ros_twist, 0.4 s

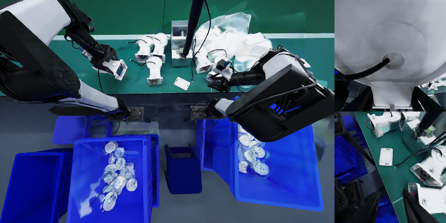R 149 -238 108, 29 61 -73, 90 -43 0, 49. L 234 276 117, -8 -20 -98, 93 -36 0, 65. Camera -84 3 569, 17 -1 -99, -2 -100 0

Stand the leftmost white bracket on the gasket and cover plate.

right_twist: {linear: {x: 0.000, y: 0.000, z: 0.000}, angular: {x: 0.00, y: 0.00, z: 0.00}}
right_gripper: {position: 0.050}
left_twist: {linear: {x: -0.028, y: -0.010, z: 0.097}, angular: {x: 0.11, y: -0.36, z: -0.26}}
left_gripper: {position: 0.045}
